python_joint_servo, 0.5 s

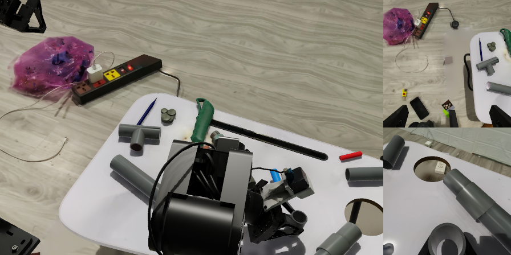R joints 16 89 30 -12 56 61, 278 -298 43, 40 -75 -53, -85 -52 9, 29. L joints 13 76 98 -83 7 11, 276 273 307, 50 -1 -87, 0 -100 2, 95. Camera -207 -337 817, 59 31 -75, 47 -88 0
right.servo_j([0.276, 1.549, 0.527, -0.214, 0.979, 1.056])
right.gripper.move(0.029)
left.servo_j([0.226, 1.324, 1.706, -1.445, 0.127, 0.186])
left.gripper.move(0.095)

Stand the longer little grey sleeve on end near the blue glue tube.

right.servo_j([0.309, 1.623, 0.514, -0.123, 1.164, 1.202])
right.gripper.move(0.000)
